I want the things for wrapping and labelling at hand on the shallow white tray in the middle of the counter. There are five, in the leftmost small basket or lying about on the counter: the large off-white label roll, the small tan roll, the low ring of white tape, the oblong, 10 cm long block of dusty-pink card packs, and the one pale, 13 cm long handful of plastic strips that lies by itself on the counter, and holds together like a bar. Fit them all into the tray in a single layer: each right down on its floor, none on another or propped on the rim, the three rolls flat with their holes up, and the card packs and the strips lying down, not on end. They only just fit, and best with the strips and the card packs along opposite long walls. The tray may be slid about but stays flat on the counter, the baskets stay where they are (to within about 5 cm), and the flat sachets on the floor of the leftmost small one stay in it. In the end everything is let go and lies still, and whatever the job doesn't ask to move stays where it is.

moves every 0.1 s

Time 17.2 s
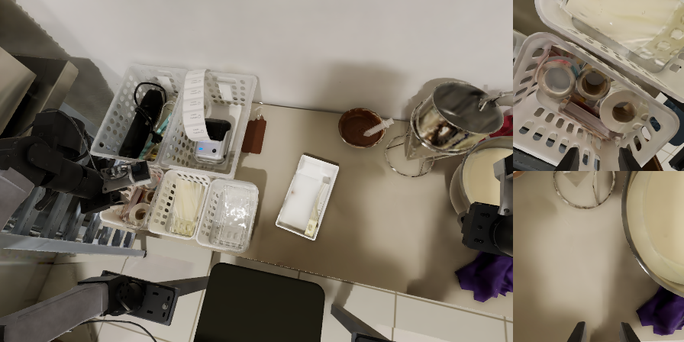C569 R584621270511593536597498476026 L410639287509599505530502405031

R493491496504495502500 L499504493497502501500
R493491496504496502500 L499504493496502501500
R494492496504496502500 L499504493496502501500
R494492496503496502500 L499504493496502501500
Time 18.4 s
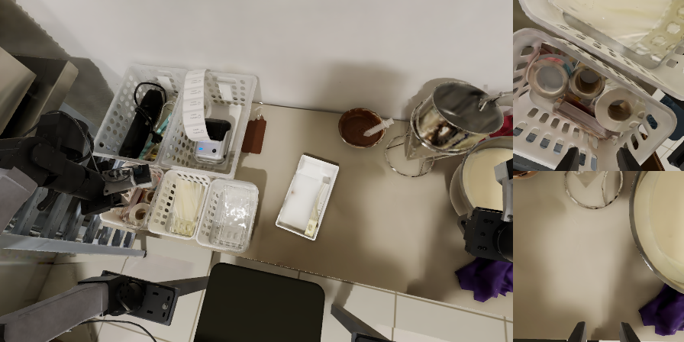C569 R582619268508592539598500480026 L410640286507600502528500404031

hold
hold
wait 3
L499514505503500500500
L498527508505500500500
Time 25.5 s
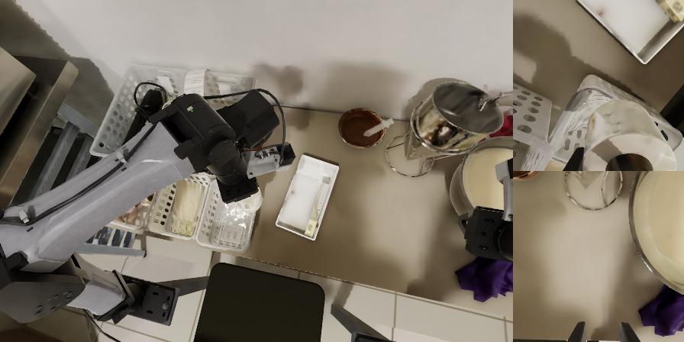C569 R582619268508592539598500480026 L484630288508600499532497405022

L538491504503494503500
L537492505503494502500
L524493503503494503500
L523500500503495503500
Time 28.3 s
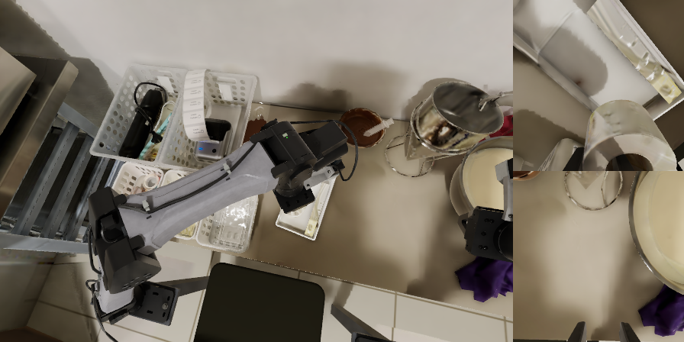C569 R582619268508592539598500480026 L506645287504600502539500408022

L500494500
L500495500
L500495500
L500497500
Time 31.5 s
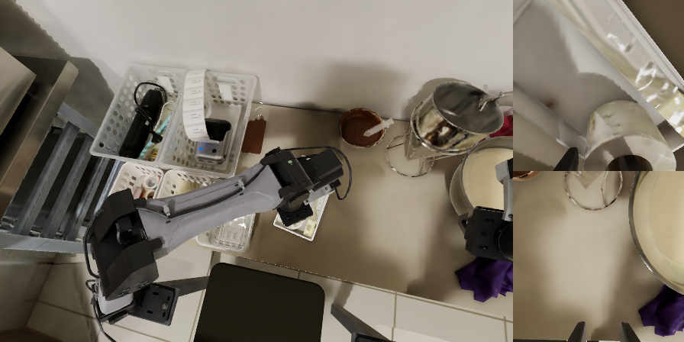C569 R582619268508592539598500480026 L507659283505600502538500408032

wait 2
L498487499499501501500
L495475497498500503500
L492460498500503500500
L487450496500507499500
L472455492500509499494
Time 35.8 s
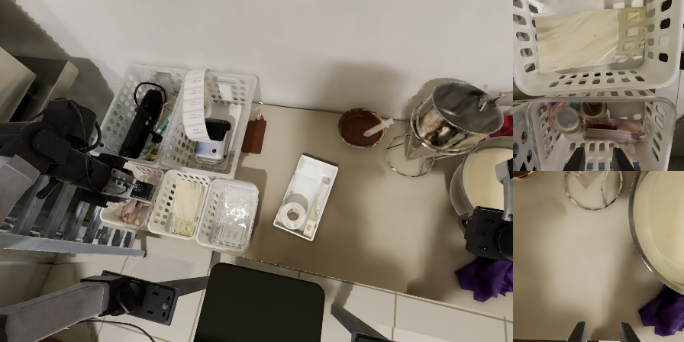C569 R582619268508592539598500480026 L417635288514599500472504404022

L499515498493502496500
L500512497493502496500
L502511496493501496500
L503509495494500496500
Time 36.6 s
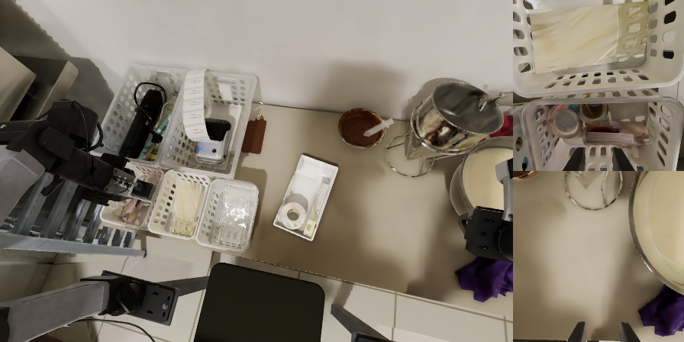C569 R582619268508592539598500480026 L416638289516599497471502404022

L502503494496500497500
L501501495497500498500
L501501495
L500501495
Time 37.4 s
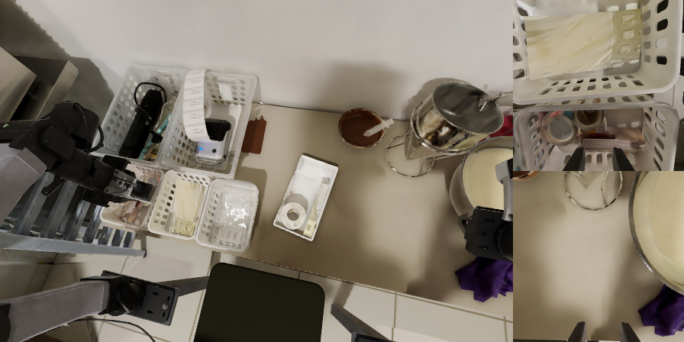C569 R582619268508592539598500480026 L417638288518598494471500404022

hold
hold
hold
L498514506503500501500
L496528512505500501500
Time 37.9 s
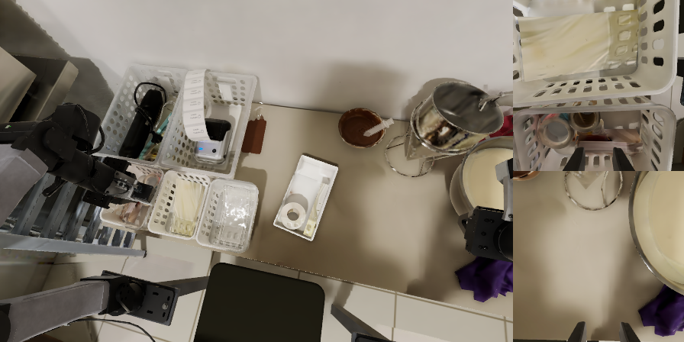C569 R582619268508592539598500480026 L417641286518598492471498404022

L496531517507500501500
L496533516506500501500
L496534511505500501500
L497525509504500501500
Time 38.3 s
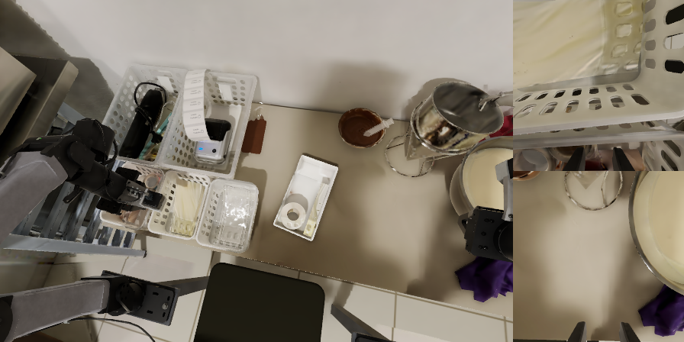C569 R582619268508592539598500480026 L416652284518598489472494404022

L497513512505501501500
L497502518508501501500
L497500516507501501500
L497499514507500501500
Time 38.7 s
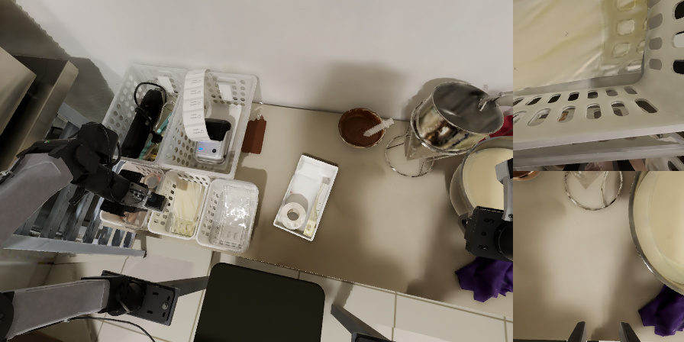C569 R582619268508592539598500480026 L416654285518598489471495404022

L498499513506500501500
L498499511505500501500
L498502509504500501500
L498506508504500501500
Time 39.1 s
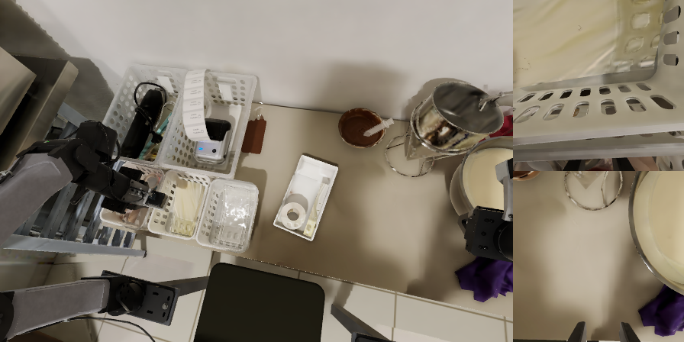C569 R582619268508592539598500480026 L416654288518598494471499404022

L499509506
L499512502
L499512498499500501500
L499512496498500500500
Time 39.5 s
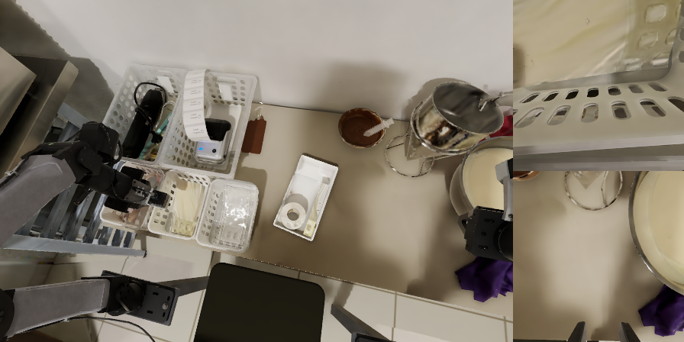C569 R582619268508592539598500480026 L416657289518598496471501404022

L499509496
L499506496
L500504497
L500503497
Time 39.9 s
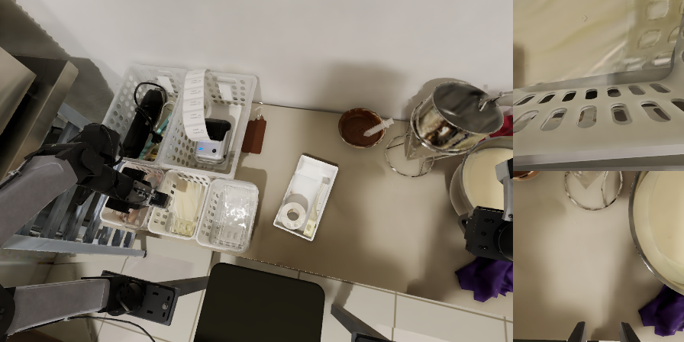C569 R582619268508592539598500480026 L416658289518598496471501404022

L500503497
L500503496498500501495
L500503496498500501495
L500502497499500501490
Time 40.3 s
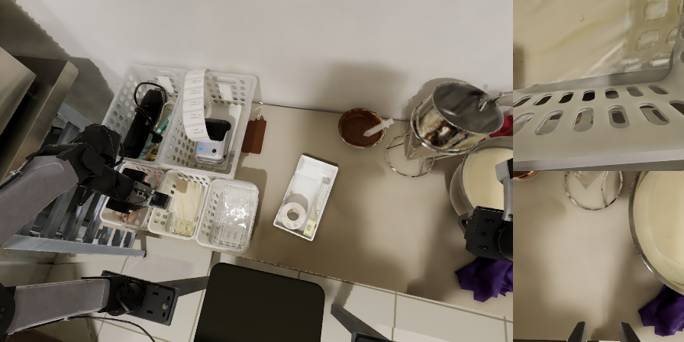C569 R582619268508592539598500480026 L416658288518598495471500404015

L500501498499500501492
L500500499500500501493
L500500500500500501494
L499500500500500501495
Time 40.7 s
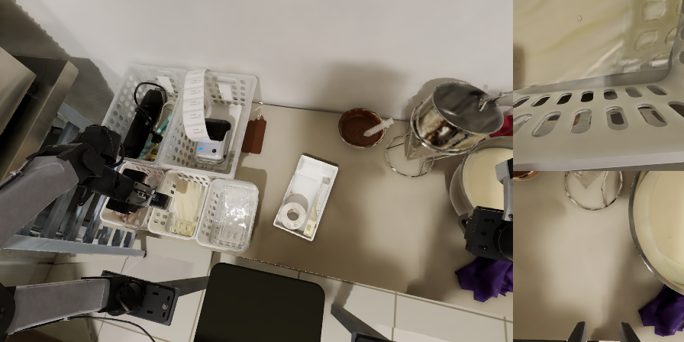C569 R582619268508592539598500480026 L416659288518598495471500404012

L499500500500500501495
L499487497497500500505
L499475493495500500500
L499457491493500500500
L501444489493500500500
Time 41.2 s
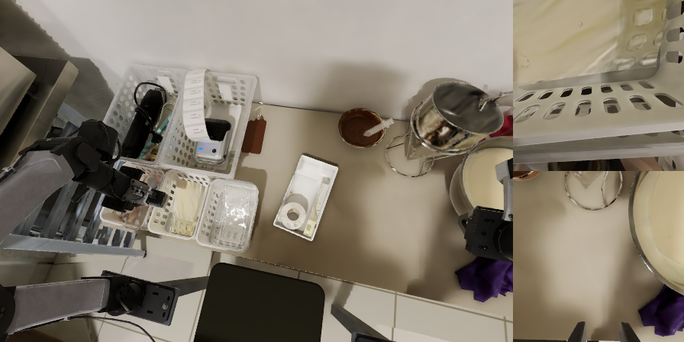C569 R582619268508592539598500480026 L416653288518598492471497404012

L506433493497496500500
L511426494500491500500
L525440495502488500500
L537458493502487500500
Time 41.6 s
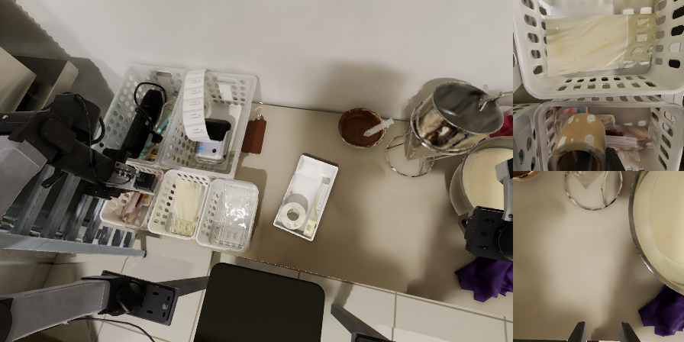C569 R582619268508592539598500480026 L420635291518598497476501403012

L544475490501486499500
L531482494501487499500
L531484496502485499500
L535485497503485499500
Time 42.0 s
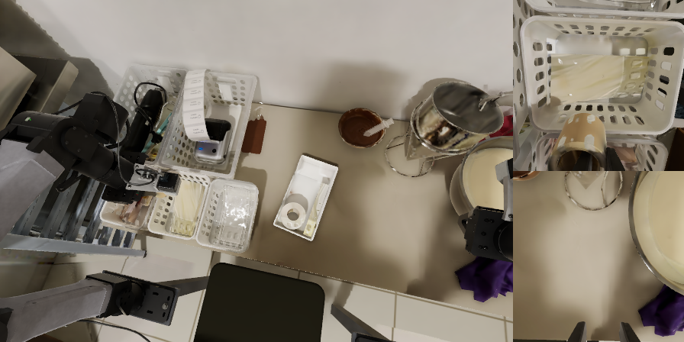C569 R582619268508592539598500480026 L431634287517598495485497401012

L543485497504485498500
L535485501506487498500
L534485505507485497500
L538485506507484497500
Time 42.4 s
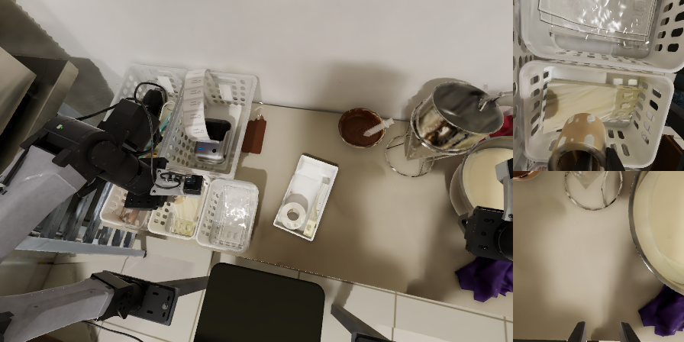C569 R582619268508592539598500480026 L442634284515599495494496400012

L547484504507485497500
L539485507507487496500
L539487508506485496500
L541490507505484497500
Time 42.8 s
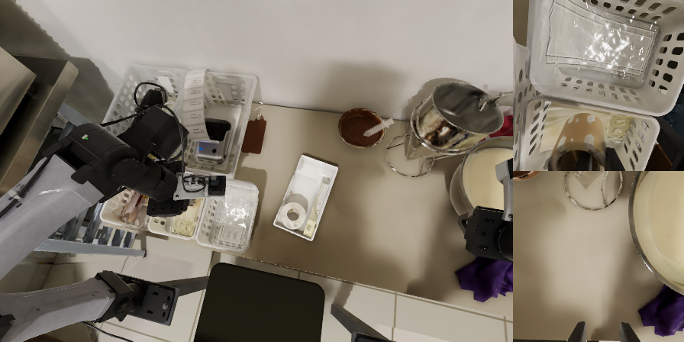C569 R582619268508592539598500480026 L453632281514599498503497400012

L549490506505484497500
L541489507505487496500
L541489508505486496500
L544489507505486496500
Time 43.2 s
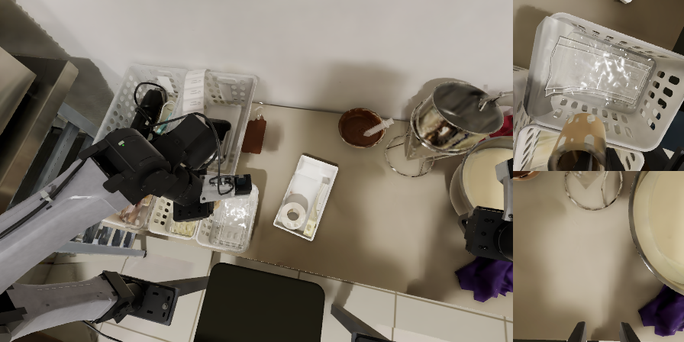C569 R582619268508592539598500480026 L465633280513599500513498401012

L552489505504486496500
L542490505504488496500
L541490510504486496500
L543490513504486496500
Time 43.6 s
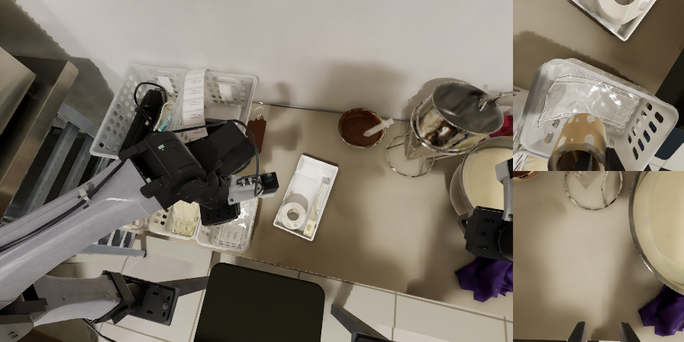C569 R582619268508592539598500480026 L476633279512599501522498403012

L552491514504486496500
L539493510503489497500
L537493513503489497500
L539492517503488496500
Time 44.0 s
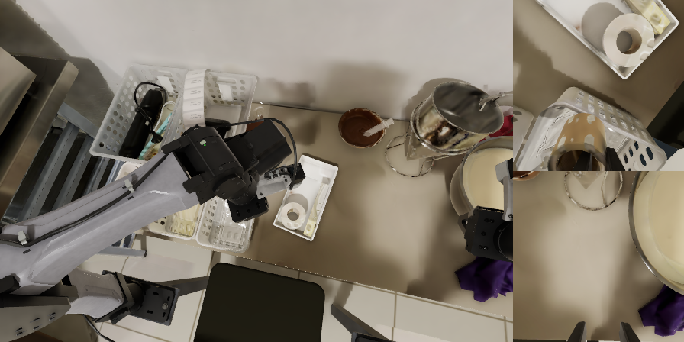C569 R582619268508592539598500480026 L489634282512599503531499405012

L548492520503487496500
L536494513502490497500
L534497511502490498500
L534497511502489499500
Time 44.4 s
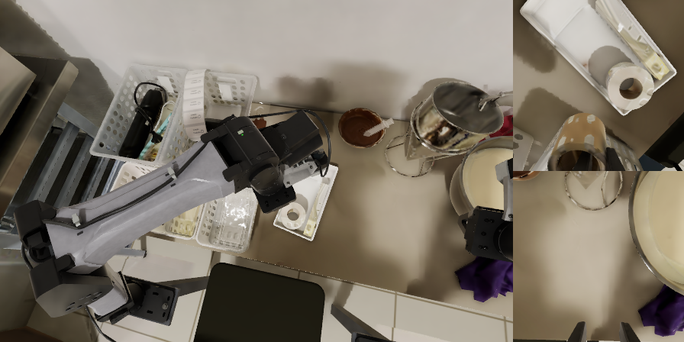C569 R582619268508592539598500480026 L501634287514599505540499408012

L541498515502489498500
L533499511502490499500
L524504506501492500500
L518505503501493500500
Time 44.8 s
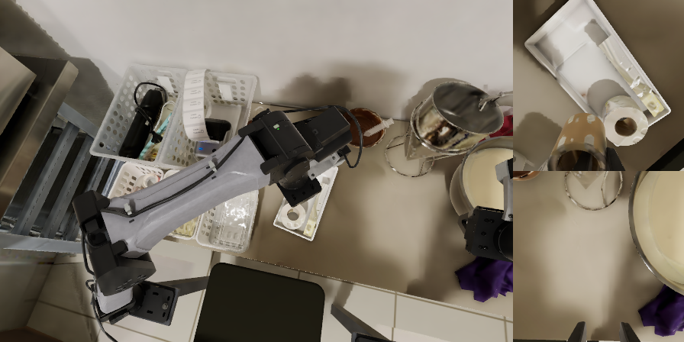C569 R582619268508592539598500480026 L511637290514599507547500412012

L518506502502494499500
L517506502502495499500
L516504503502496498500
L517500505503497497500
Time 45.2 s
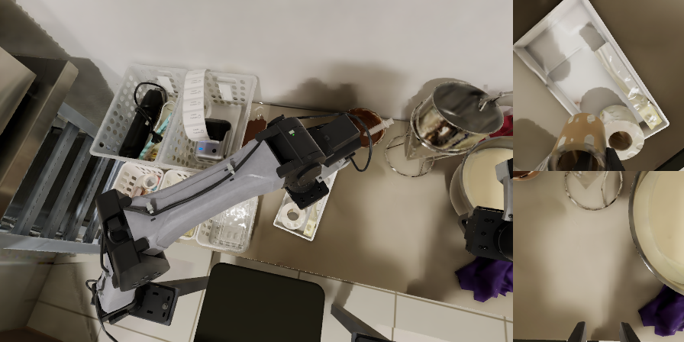C569 R582619268508592539598500480026 L514641290512599506550500414012

L516499505503497497500
L517499505503497497500
L516500504503498497500
L516500504503498497500
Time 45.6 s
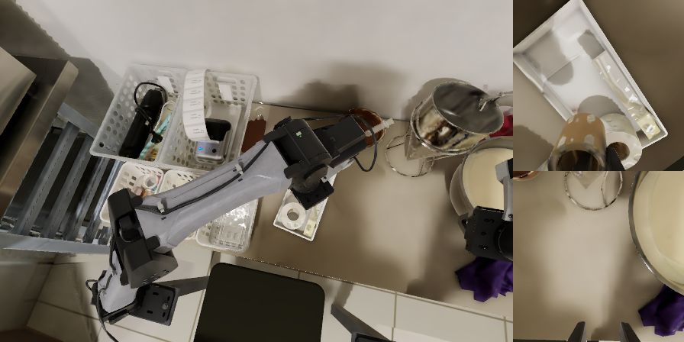C569 R582619268508592539598500480026 L516643290512599506552500415012

L513498503503498497500
L512496504503498497500
L511494504503499497500
L510494505503499497500
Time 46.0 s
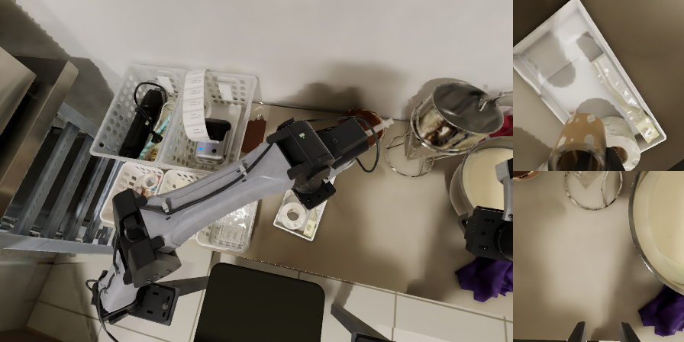C569 R582619268508592539598500480026 L517643290512599507553500415012

L509495504503499497500
L508495503503499497500
L508496503503500497500
L506496502
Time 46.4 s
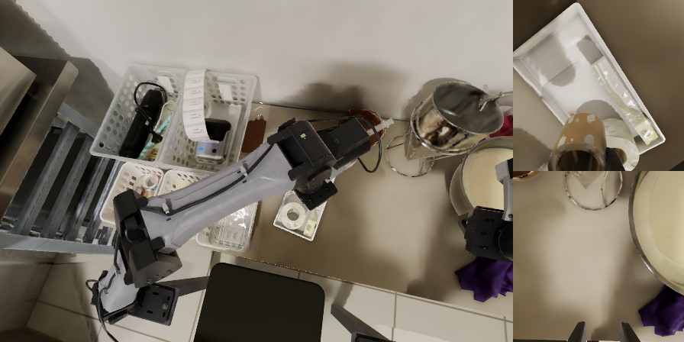C569 R582619268508592539598500480026 L518643290512599508553500415012

L505497502
L504498503
L503499502
L503499501
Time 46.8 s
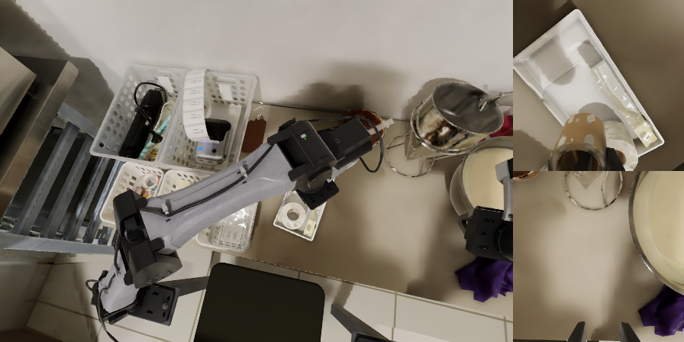C569 R582619268508592539598500480026 L519642291513599509553501415012

L501500501
hold
hold
hold
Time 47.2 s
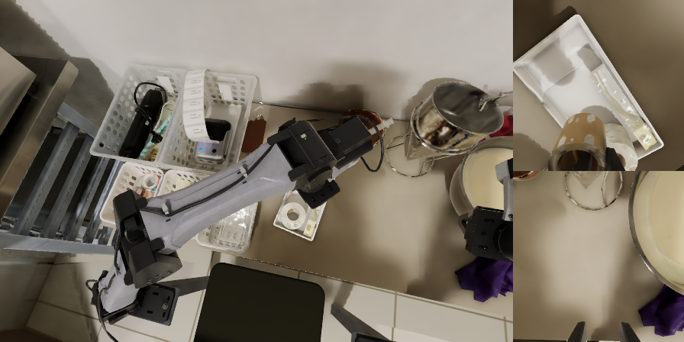C569 R582619268508592539598500480026 L519642291514599510553501415012

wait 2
L497510494
L497520490499502501500
L497516490
L502498494501501497500
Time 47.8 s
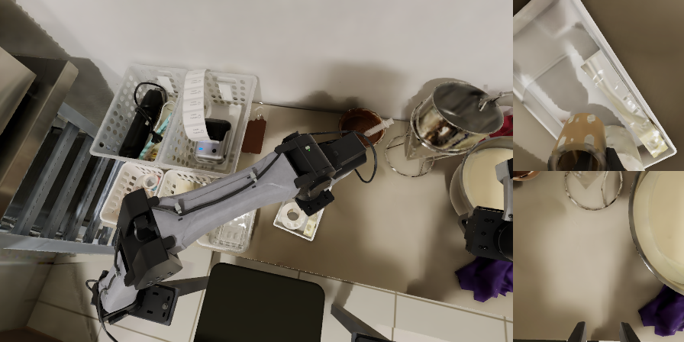C569 R582619268508592539598500480026 L517651288509599507552501415012

L506485500503501494500
L504484500502500495500
L501484499502500496500
L500483499501500497500
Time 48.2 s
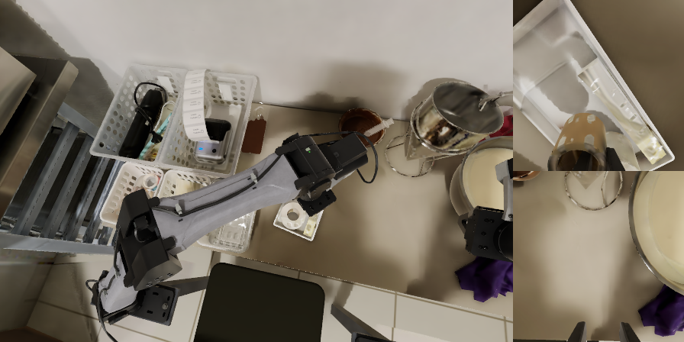C569 R582619268508592539598500480026 L518651289512599508552501414012

L500485499
L500489499
L499500499
L499509498
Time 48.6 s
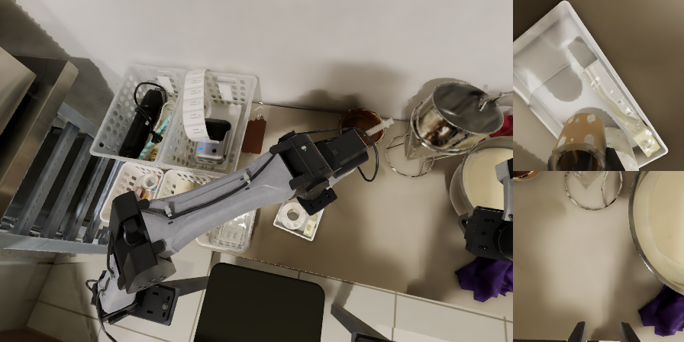C569 R582619268508592539598500480026 L519648289514599509552501414012

L499515498
L500518499
L503517498
L505516498
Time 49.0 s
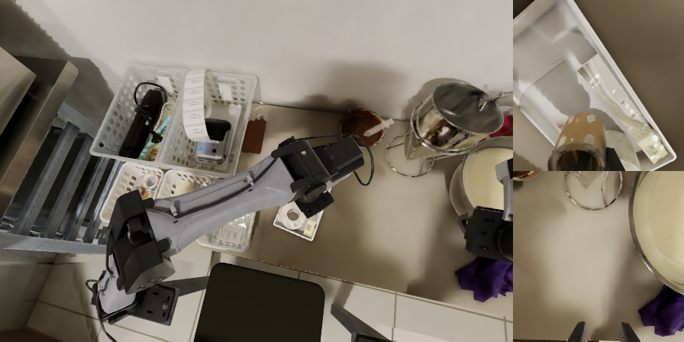C569 R582619268508592539598500480026 L518652288512599508552501414012

L505515494
L506514492
L505514492
L505513494
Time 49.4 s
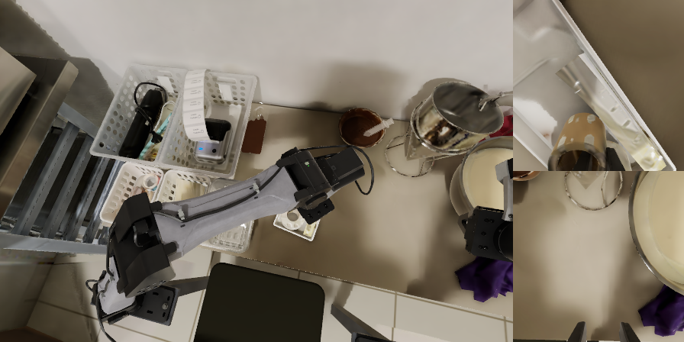C569 R582619268508592539598500480026 L519657285513599508551501414012

L503510497501499499514
L502507500500499499511
L502503501500499499506
L501503501
